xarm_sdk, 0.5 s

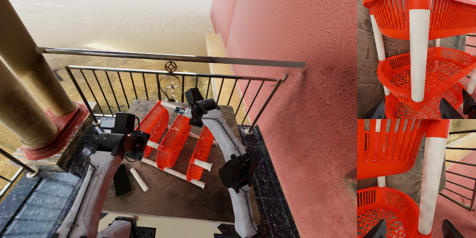R 509 -41 238, 62 -11 -77, 75 -20 63, 64. L 295 197 257, 55 -19 -82, 77 -27 58, 63. Camera -72 35 814, 69 4 -72, 7 -100 2
right.set_servo_cartesian([508.8, -41.0, 238.2, 140.9, -2.5, 76.9])
right.set_gripper_position(572)
left.set_servo_cartesian([294.5, 197.4, 256.9, 144.8, -0.1, 71.1])
left.set_gripper_position(566)

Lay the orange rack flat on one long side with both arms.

right.set_servo_cartesian([504.8, -47.1, 258.1, 138.7, -3.9, 74.8])
right.set_gripper_position(577)
left.set_servo_cartesian([291.4, 198.6, 257.4, 144.9, 0.4, 70.6])
left.set_gripper_position(577)
